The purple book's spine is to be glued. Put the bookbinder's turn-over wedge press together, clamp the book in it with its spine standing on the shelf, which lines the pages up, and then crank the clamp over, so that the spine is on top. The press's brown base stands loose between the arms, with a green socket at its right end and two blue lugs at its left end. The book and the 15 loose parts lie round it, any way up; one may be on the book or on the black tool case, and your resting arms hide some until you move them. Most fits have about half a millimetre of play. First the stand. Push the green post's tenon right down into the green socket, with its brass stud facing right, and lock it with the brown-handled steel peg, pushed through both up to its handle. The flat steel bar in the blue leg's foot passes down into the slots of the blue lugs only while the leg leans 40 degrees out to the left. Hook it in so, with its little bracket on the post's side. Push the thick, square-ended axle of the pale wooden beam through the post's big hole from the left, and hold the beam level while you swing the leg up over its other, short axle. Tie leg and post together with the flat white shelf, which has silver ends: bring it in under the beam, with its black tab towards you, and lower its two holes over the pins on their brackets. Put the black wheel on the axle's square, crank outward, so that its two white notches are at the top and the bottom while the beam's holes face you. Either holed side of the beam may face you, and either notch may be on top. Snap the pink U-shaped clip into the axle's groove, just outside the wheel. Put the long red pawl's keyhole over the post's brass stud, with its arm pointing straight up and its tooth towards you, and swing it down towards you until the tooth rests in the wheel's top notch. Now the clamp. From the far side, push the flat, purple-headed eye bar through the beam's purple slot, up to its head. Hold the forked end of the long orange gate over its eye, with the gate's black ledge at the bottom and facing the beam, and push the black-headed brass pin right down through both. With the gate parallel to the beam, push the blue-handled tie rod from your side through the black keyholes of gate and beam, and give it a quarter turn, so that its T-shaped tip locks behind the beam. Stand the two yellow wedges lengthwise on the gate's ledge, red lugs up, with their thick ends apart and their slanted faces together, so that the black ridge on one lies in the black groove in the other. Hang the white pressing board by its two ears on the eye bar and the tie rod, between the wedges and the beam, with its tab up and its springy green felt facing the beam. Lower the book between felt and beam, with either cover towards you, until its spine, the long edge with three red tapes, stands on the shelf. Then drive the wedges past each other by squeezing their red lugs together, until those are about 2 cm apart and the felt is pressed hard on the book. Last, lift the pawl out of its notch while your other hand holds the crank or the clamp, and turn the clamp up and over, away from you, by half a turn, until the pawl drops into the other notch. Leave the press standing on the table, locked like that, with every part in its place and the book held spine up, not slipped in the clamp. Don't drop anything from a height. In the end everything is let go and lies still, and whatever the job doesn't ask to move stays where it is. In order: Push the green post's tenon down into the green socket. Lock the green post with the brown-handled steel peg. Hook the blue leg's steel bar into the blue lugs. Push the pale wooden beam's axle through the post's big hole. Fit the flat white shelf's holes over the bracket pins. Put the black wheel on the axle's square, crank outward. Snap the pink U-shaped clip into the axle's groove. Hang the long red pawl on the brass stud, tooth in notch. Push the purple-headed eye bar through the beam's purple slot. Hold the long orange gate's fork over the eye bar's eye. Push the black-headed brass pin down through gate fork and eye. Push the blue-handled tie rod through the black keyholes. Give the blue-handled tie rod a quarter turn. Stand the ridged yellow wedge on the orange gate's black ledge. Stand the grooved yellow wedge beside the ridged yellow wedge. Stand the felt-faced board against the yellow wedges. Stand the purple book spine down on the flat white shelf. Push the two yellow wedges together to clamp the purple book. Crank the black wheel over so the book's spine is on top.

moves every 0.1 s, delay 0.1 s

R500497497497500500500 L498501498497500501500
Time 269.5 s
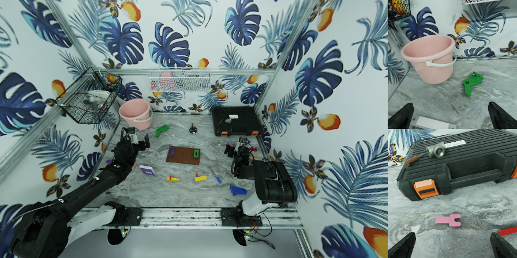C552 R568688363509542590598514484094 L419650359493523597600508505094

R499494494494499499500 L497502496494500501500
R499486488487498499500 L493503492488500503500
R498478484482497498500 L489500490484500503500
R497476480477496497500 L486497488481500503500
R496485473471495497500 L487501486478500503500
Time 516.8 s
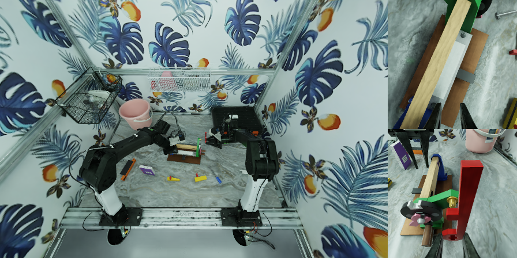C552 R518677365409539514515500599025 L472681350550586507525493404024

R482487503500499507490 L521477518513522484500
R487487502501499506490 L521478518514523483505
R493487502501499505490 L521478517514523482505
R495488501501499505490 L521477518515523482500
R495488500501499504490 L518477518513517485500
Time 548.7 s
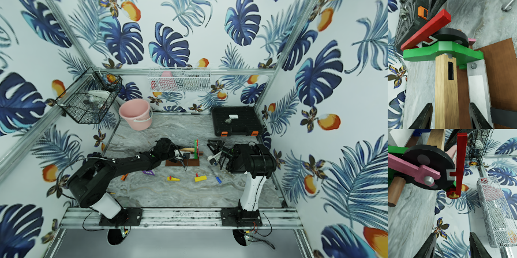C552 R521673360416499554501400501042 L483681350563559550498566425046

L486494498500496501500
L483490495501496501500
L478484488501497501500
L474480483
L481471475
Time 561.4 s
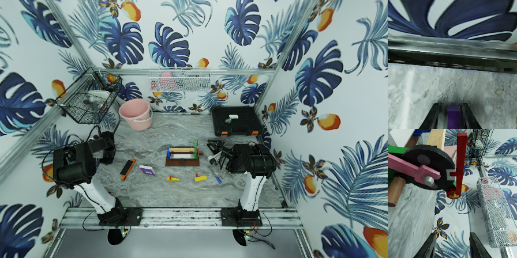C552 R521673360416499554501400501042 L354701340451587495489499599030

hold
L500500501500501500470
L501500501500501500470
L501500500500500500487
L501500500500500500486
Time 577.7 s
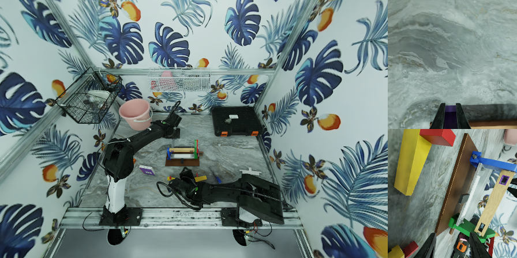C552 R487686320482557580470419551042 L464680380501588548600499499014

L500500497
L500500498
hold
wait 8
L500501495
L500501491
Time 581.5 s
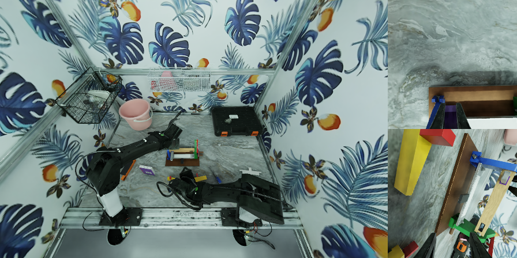C552 R487686320482557580470419551042 L464680361501588548600499500014

hold
hold
L500501499500500500514
L500501499500500500507
L500501499500500500505
hold
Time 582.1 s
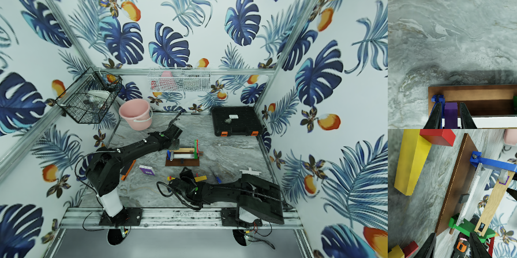C552 R487686320482557580470419551042 L464681360501588548600499500021

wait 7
L499496499
L500493497
L500490495
L499489493
L499482488
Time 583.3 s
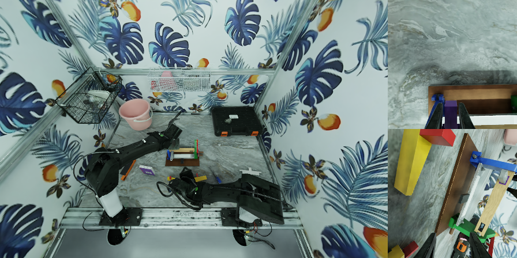C552 R487686320482557580470419551042 L464679360502587549600498500021

L498475483
L484475481496501503500
L471478482493502505500
L468485485492502505500
L462491485490503506500
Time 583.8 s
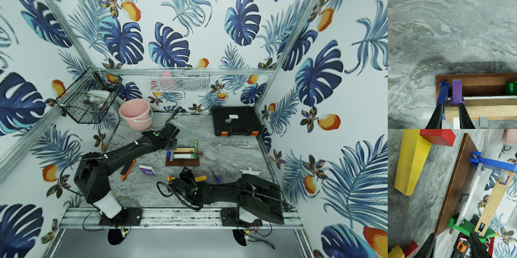C552 R487686320482557580470419551042 L459670354500588547600500500021

L460495482488505507500
L457496479486507508500
L467500481488507506500
L467503479487508506500
L466505478486508506500
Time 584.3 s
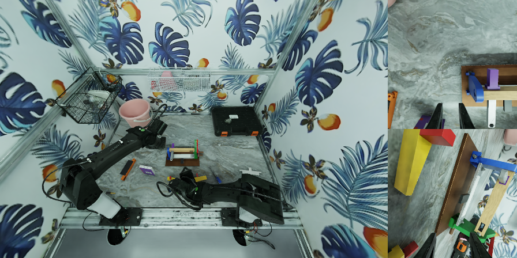C552 R487686320482557580470419551042 L444666350496592539600506498021

L459504477485508506500
L469503481488507504500
L470507479488508503506
L469511478487508502506
L461514478486508502500
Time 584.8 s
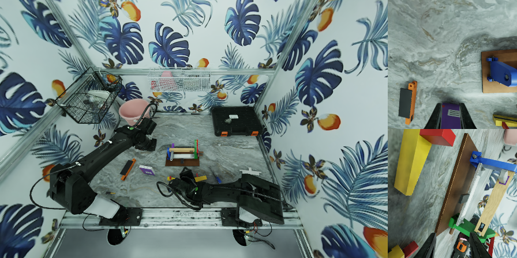C552 R487686320482557580470419551042 L430667345492595529599510492026

L460516479486508501508
L463519479487509500508
L466522479487510498500
L478517483490509498500
L480517486491509497509
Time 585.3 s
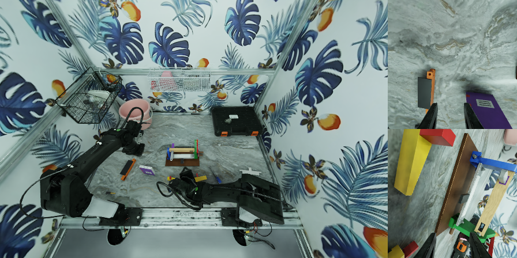C552 R487686320482557580470419551042 L413673339491598516599511488033

L479519487492509496509
L472523485491508495505
L478519489493507495500
L483517491494508495507
L486516493494508495507
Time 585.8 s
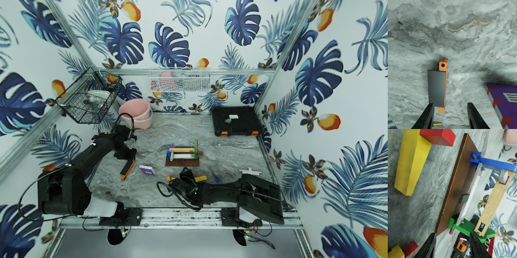C552 R487686320482557580470419551042 L402679334493599509598508483045

L485517492494507495500
L487517492493506495500
L493516493494505495500
L496515494494505495500
L497514494494504495500
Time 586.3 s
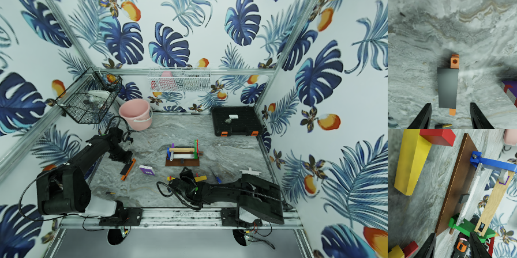C552 R487686320482557580470419551042 L396683333495600506598506479048

L497514494494504495500
L497514494494503495500
L498514493494503495500
L498513493494503495500
L498512493494503495500
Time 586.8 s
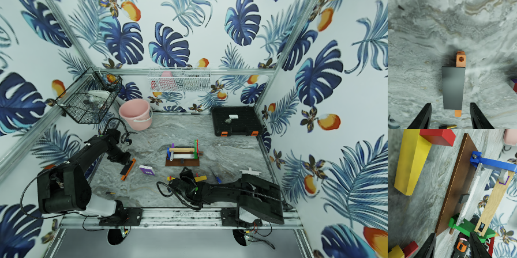C552 R487686320482557580470419551042 L392685332496600504597505478048

L501511494494503495500
L503510495495502496500
L505509496495502496500
L505508496496502496500
L505508495496502496500
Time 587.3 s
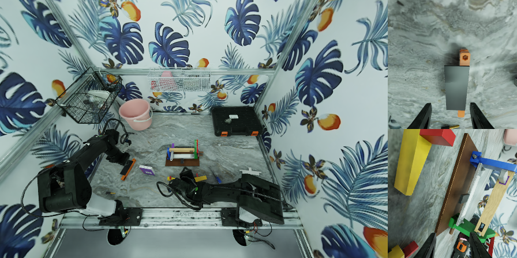C552 R487686320482557580470419551042 L391686331496600503597504477048

L505508495496502496500
L504507495496501496500
L503504497497500497500
L502501498
hold
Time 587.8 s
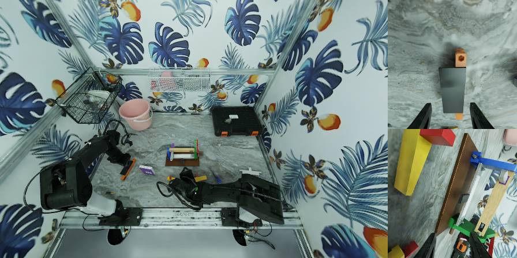C552 R487686320482557580470419551042 L392688331499600500597501475048

hold
hold
hold
hold
hold
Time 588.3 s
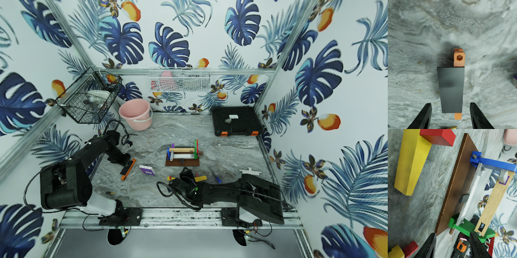C552 R487686320482557580470419551042 L393688330500600500597500475048

hold
L499499501
L499503501
L499508501
L500516501
L501523500
L501526499
L500520500
L500516502
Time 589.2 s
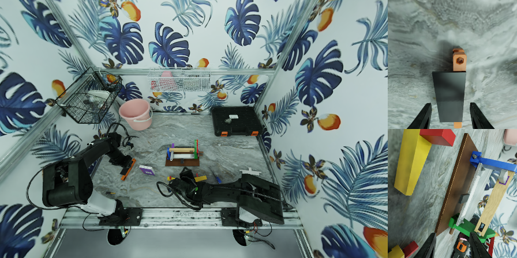C552 R487686320482557580470419551042 L393694329500600498597499475048

L500514502
L501515501
L501513499
L501513499
L501513499
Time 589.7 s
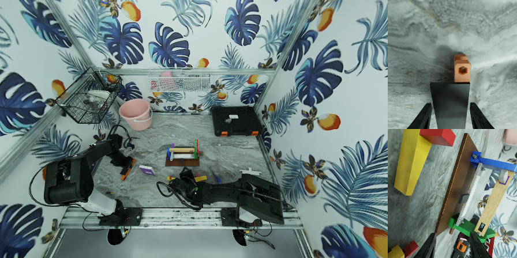C552 R487686320482557580470419551042 L393697330500600500597500475048

L501513499
L501512499
L501509499
L501507499
L501506498
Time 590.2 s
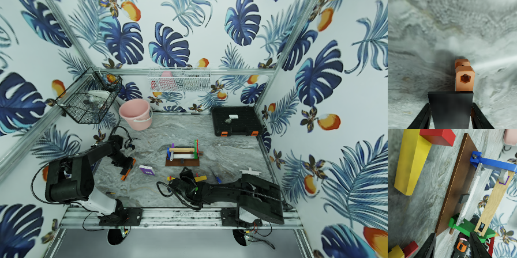C552 R487686320482557580471419551042 L392699331500600500597500475048

L501506497
L502506496
L502506496
L501505497
L501503499
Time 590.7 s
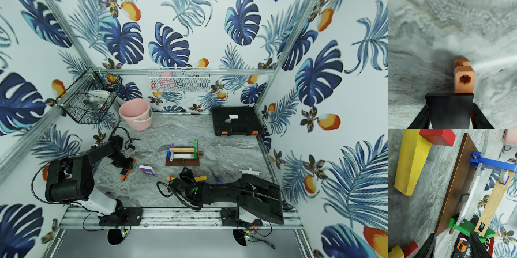C552 R487686320482557580471419551042 L393700330500600499597500476048

hold
hold
hold
hold
L500500500499501500460
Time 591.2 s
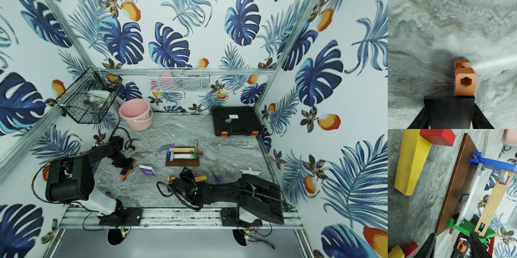C552 R487686320482557580471419551042 L393701330500600500597500476048

L500500500499501500460
L500500500499501500463
L499499501500501500463
L499499501500501500463
hold
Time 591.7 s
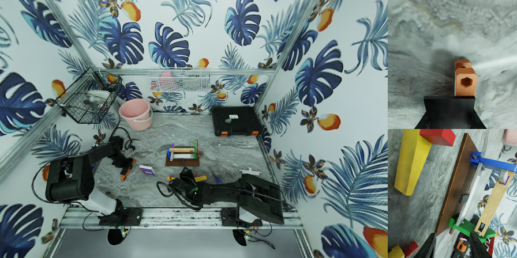C552 R487686320482557580471419551042 L393701330500600499597500476037

hold
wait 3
R500499501500502503500 L500494501
R500498502499503506500 L500488501
R501495504498506513500 L502474501501499500490
R501492506496509519500 L503462501502498499490
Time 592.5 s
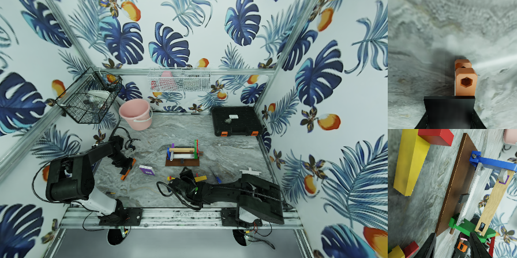C552 R487686320482557580474419552042 L393699330500600498597499475037

R501490506496510523500 L511454504506495497490
R499489506495510526500 L518450505510493495490
R498492504496508520500 L519462503508493495490
R498493503496507519500 L523465504508492493490
R497493503497507518500 L526465506509490491490
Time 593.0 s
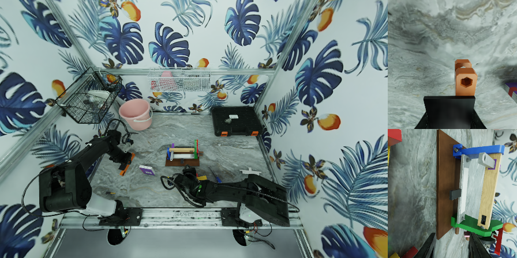C552 R489683322478556580499418557042 L396686333502600506598499478037

R498492504497507519500 L529460509512489490490
R498491504497507520500 L531454512514488489490
R498491504496508520500 L531453513515488488490
R498490504496507520500 L531455514514488487490
R497490504496507521500 L531456513512488486490
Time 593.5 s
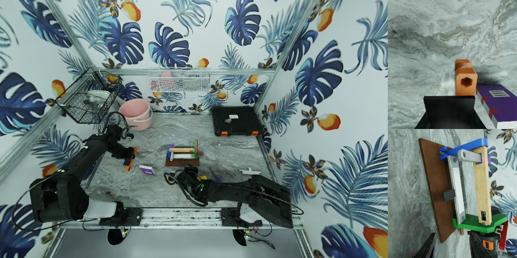C552 R489681324475554580520422559042 L407673337511597520599491487037

R498490504497507521500 L532454513512489485490
R498491504497507520500 L532453513512490484490
R497491504497507520500 L532452512512490483490
R497490505497507521500 L532451512512491482490
R498489505497507521500 L532450512511491482490
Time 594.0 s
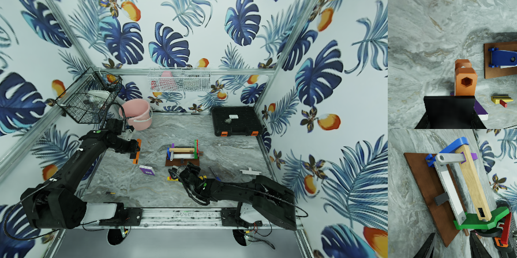C552 R490678326472552581541430559042 L418660342523592532597478495037

R498491503497505516500 L524461508509493486490
R497491503497505517500 L524460509509494485490
R497491503497505517500 L526458509509495484490
R498490505497506519500 L531450512511495482490
R498491503498504516500 L525457510510496485490
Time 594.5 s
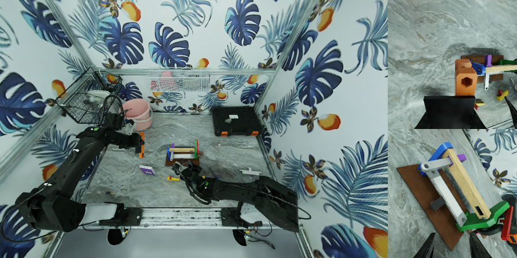C552 R490677327470550581556441557042 L426649345534586539593463500037

R497490504498505517495 L526458511509496483490
R497490504497505518495 L528457513509497482490
R497489505497505519500 L531454515510497481490
R498487505496506523500 L538460519510498477490
R498486506496507526500 L542470521509499474490
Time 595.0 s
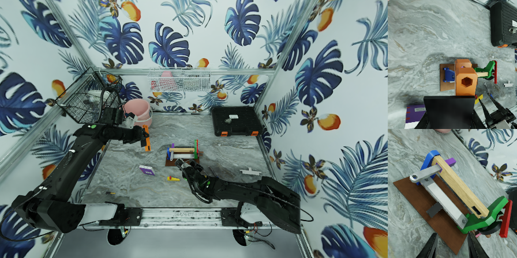C552 R491675329467547582570454555038 L436638349546576546585448500037

R498485506496508528500 L546483523507500472490
R497484507495508530500 L547492523506502471490
R497487505497505523500 L534493518505501478490
R497486505497505522500 L531490518506502479490
R496487504498504521500 L530485517508503480490
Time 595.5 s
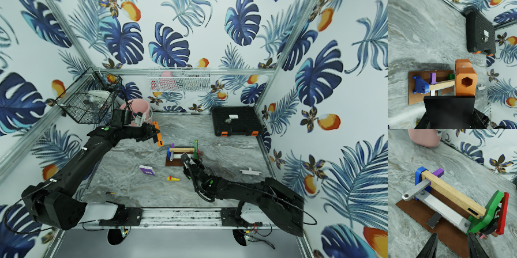C552 R491672331463542583584477549038 L449640355563562547570429501037

R497487504497504520500 L531487515507504480490
R497489503498503516500 L524489511506503484490
R497489502499502514500 L520487509506503486490
R497490502499502513500 L518485507506503488490
R498491502499502512500 L518486507506504488490
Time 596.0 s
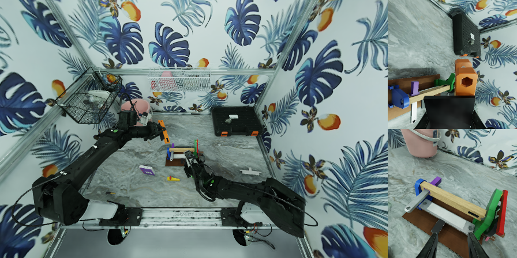C552 R491670332461539584589492545038 L457640359572551547558419499037

R499491502500502511500 L516490506505504489490
R499491502500501511500 L514491504504503490490
R499491502500501510500 L514490503504503491490
R498491502500501510500 L514489503505504491490
R497491502500501510500 L513490503505504491490
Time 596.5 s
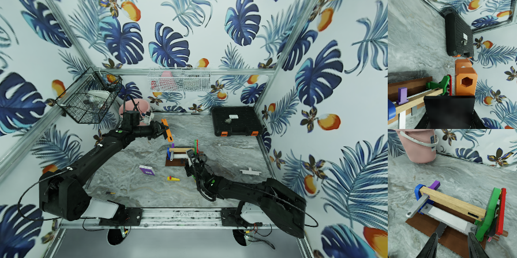C552 R492669333460537584590500543038 L461641361577545545552415497037

R498492501500500508500 L510491502504503493490
R498493501500500506500 L508490500504502494490
R498494500501500504500 L506488499504502495490
R498495500501500504500 L505488498505502496490
R498495500501500503500 L504489498504502496490
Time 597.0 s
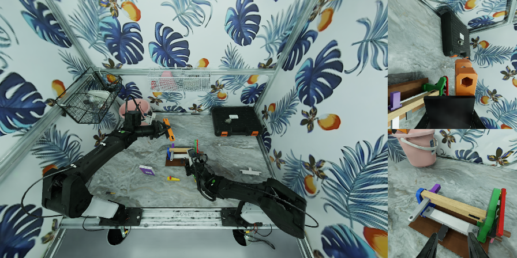C552 R491668333460535584591505542038 L462641362578543545549413497037

R499496500 L504490498504502496490
R499497500 L504490498504502497490
R499498499 L503491498503501498490
L501492498503501499490
L500494498
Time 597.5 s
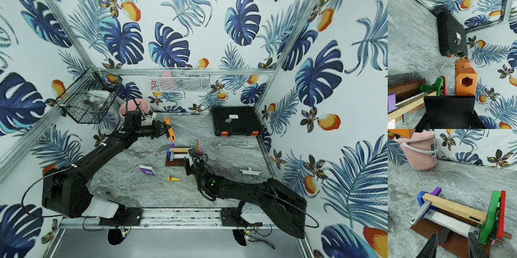C552 R491667334459534585591506541038 L464640362580540544547412494037

L499495499
L499496499
L499497499
hold
hold
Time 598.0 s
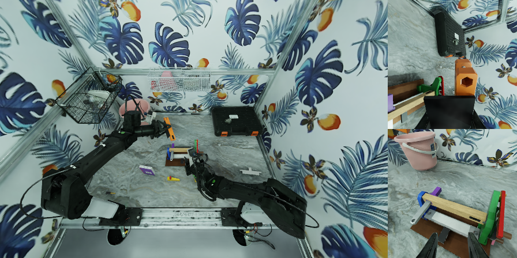C552 R491667334459534585591506541038 L464639362581539545546412493037

hold
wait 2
R501497503498501508500 L512505506499503494490
R502493505497503515500 L525508511498506488490
R501490506496504522500 L537513517496510483490
R500487508495505525500 L544520520494513481490
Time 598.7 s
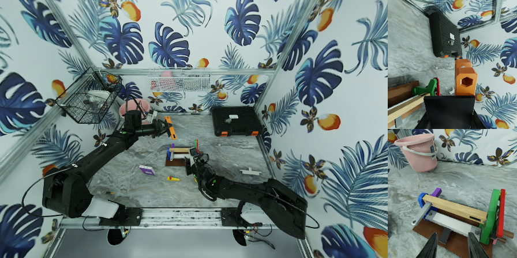C552 R492667334458532585591516539038 L469639364585532541539408490037

R499489506496503520500 L532514515495510485490
R498488506496503520500 L532506514497510485490
R499489505496503521500 L535498515499512483490
R499491505497502518500 L532497514500511485490
R500490506496502520495 L522498510499508490490
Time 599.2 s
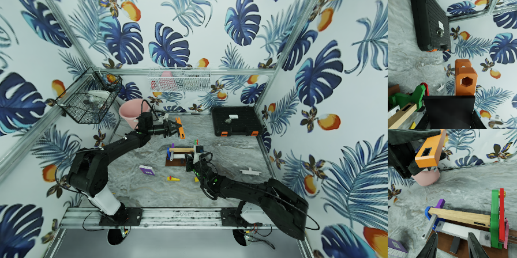C552 R492663336455526586586539533038 L482647370594519527521402494037

R499489507496503523495 L509493504500504494490
R500488507495503526500 L505488504502502496490
R499488507495503527500 L504491505502501497490
R500490508494503527500 L503494505
R499490509494502527500 L503496505
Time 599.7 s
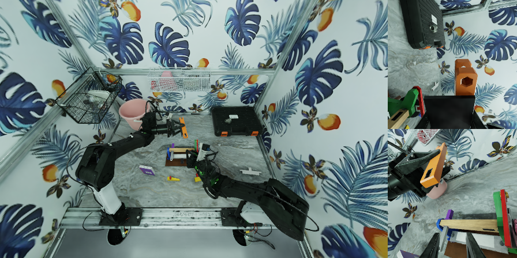C552 R493658339454516587572565526034 L483646370596515524517402494037

R499491509494501527500 L502498504
R499491508494501527500 L502503503
R499491508494500528500 L501506502
R499491508494499528500 L501505501
R499491508494498528500
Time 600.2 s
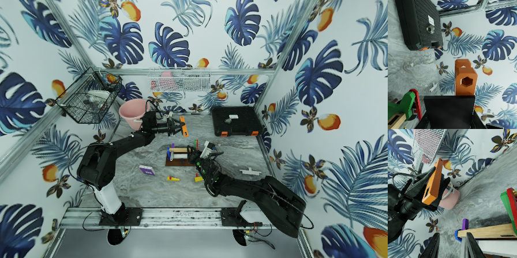C552 R494654342453506588546586519034 L484645371596514524516401493037

R499490508494498528500
R499489508495497528495
R499489508495497528495
R499490507496497526500
R498490506496497524500
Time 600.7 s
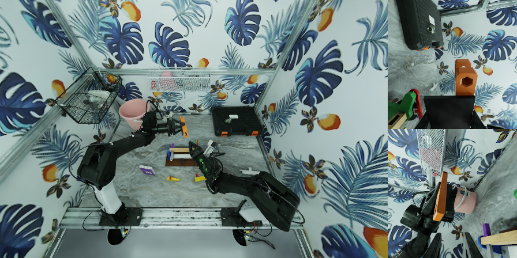C552 R494650345452495588515598514029 L484645371596514524516401493037

R498491505497497520500
R499492506497497519500
R499492507497498519500
R498493507497498518500
R498494506498498513500
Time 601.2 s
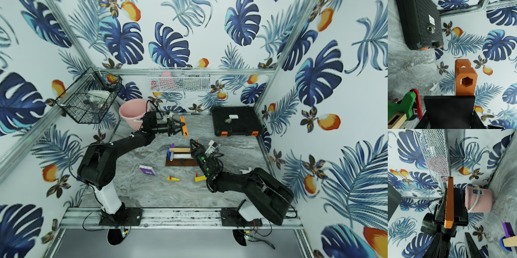C552 R495648346453487587490599509029 L484645371596514524516401493037

R498494505499498508500
R497495504500499504500
R496497504
R496497503
R496497503
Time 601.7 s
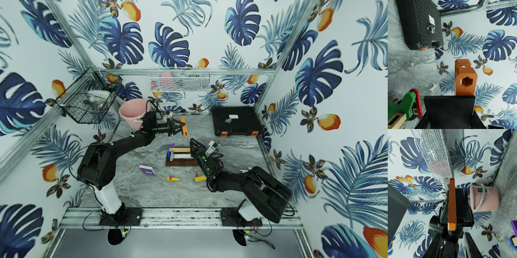C552 R495647347454485587483598508029 L484645371596514524516401493037

R496498503
R497500502
R498502502
hold
hold
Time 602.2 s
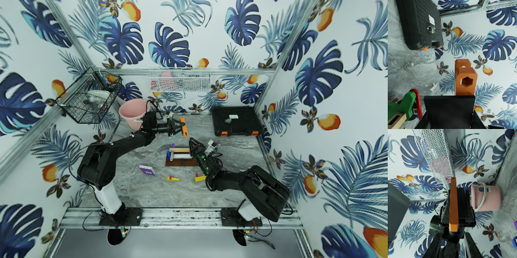C552 R494647348453485587483598508029 L484645371596514524516401493037

hold
hold
R498499506
R495498512501500501500
R492498516
R491499516500499501500
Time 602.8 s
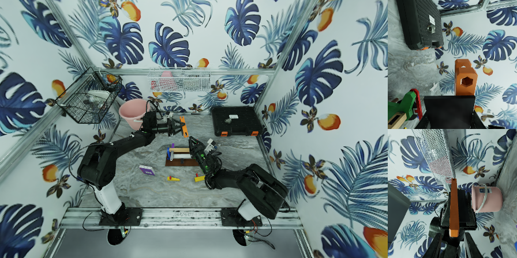C552 R493646351454484587482598509029 L484645371596514524516401494037

R491498514
R492498513
R491500513
R491503512
R494505509497499499500
